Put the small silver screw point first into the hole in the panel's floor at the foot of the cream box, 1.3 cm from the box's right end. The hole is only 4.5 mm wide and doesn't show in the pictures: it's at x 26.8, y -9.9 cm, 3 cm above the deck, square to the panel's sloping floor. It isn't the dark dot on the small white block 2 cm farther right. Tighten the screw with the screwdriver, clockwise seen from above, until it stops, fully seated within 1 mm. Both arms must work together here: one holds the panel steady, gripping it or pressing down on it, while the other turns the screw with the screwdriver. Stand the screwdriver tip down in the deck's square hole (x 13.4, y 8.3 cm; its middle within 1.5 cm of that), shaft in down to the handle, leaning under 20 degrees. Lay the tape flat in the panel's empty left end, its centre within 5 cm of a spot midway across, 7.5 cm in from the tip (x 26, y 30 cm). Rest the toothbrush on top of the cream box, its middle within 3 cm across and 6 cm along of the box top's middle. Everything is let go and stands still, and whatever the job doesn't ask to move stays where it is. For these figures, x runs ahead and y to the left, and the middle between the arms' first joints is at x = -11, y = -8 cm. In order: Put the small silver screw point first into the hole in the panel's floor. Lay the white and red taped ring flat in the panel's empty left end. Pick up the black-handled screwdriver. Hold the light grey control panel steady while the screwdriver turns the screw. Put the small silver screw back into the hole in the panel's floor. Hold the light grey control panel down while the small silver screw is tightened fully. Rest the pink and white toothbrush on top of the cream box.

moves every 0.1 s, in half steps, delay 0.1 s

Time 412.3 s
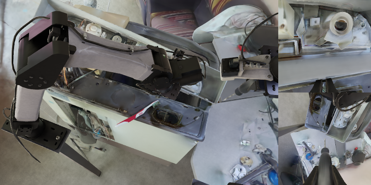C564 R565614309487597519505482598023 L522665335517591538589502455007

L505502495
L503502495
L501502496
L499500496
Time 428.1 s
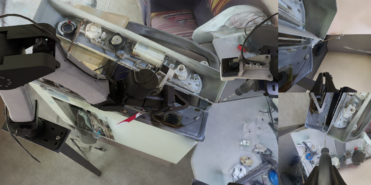C564 R565614309487597519505482598023 L537654313592540502540409490007

L533408491505508467500
L533410491505508467500
L527418492504506470500
L518434491504506476500
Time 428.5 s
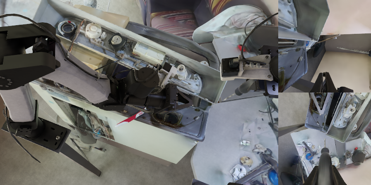C564 R565614309487597519505482598023 L539649313594534502534407488007

L510454493501504483500
L507464494501504489500
L503474495502502491500
L501480496
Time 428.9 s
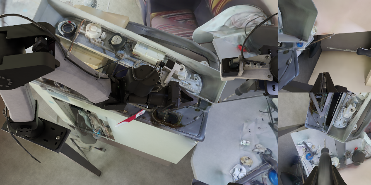C564 R565614309487597519505482598023 L541645313596527501527405487007

L499486498
L498494501
hold
L497506503
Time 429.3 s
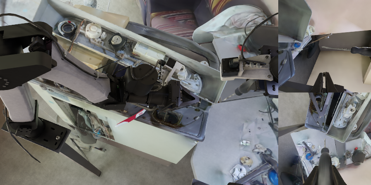C564 R565614309487597519505482598023 L542642312597525500524404486007

L496506501
L496506501
L496506501
L497506503
L496506501
L498506501
L496506501
L496506501542510503500
L498506501586520503500
L498506501621530503500
L498508501640534504500
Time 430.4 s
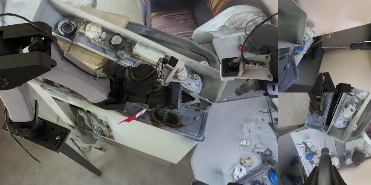C564 R565614309487597519505482598023 L542642312597524500523410464007

L498508501651536503500
L499508502655536504500
L499508502657536504500
L499508502659538503500
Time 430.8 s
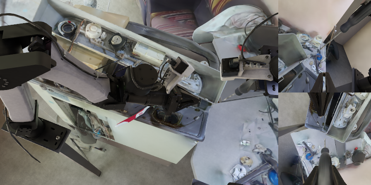C564 R565614309487597519505482598023 L541642312597524500513448416007

L498508501616528505500
L498506501572516505500
L499506502535508505500
L499508502516502504500
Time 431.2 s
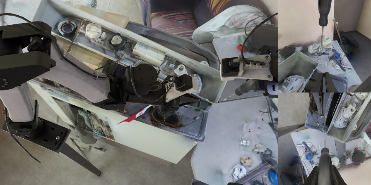C564 R565614309487597519505482598023 L541641312597524500498509400007

L498512501505500505500
L499512502
L498512501
L498512501
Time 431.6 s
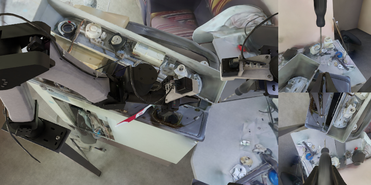C564 R565614309487597519505482598023 L541641312597524500496514401007

L498508501
L500506500
L500506500
hold
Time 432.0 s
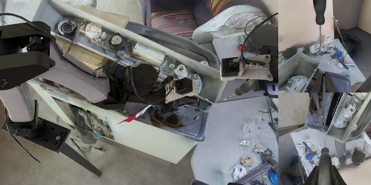C564 R565614309487597519505482598023 L541642312597525500496514401007

hold
L491502513496486507500
L482500526491470513500
L475496536488458516500
L471490544486450516500
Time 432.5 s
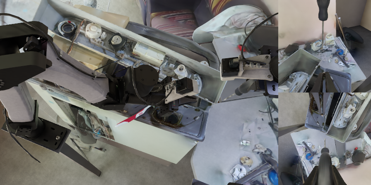C564 R565614309487597519505482598023 L540643313595529506502513401007

L470496550486446518500
L469502552485444521500
L472496554485444521500
L470490556486442518500
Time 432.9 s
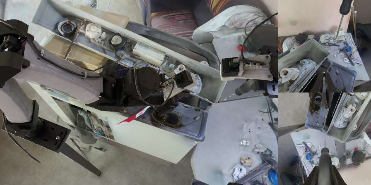C564 R565614309487597519505482598023 L536643318588539525524508403007

L468488557486442516500
L466492555486442518500
L464498556487442520500
L464498556487442520500
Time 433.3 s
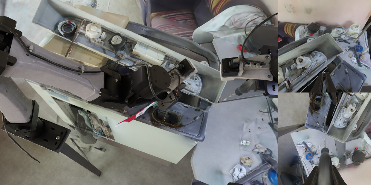C564 R565614309487597519505482598023 L532641325575549544547506412007

L465506560487442520500
L465518562488442522500
L465538568487442527500
L462552571486442533500
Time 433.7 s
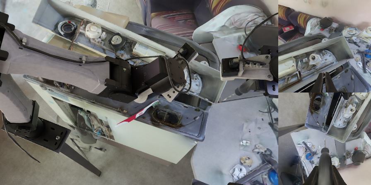C564 R565614309487597519505482598023 L531637331563554556565503424007

L458556580486440533500
L457552583486438533500
L457558583488442530500
L456566581490446530500
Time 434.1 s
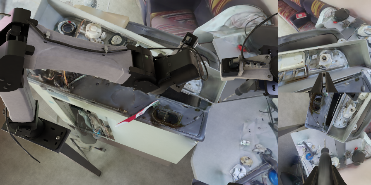C564 R565614309487597519505482598023 L530640339542564564581505442007

L456576573493460527500
L462578563496472522500
L466560543499482517500
L477554536501488512500
